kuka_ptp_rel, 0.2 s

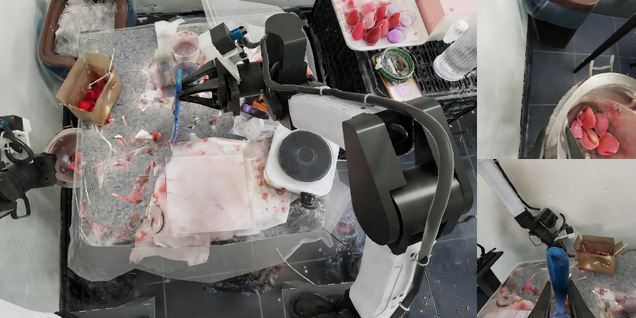R joints 14 122 69 34 -81 -7, 399 39 164, -9 100 -4, 98 8 -20, 16. L joints 28 115 42 14 20 18, 365 359 -45, 59 -7 -80, 3 -99 11, 18. Camera 118 1 682, 28 -8 -96, -10 -99 5

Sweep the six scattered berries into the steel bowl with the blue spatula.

R: PTP_REL {A1 0.14, A2 -0.04, A3 -0.15, A4 0.37, A5 0.13, A6 0.27}
R: GRIP(0.0)
L: PTP_REL {A1 -0.12, A2 0.19, A3 0.15, A4 0.00, A5 -0.02, A6 -0.06}
L: GRIP(0.6)
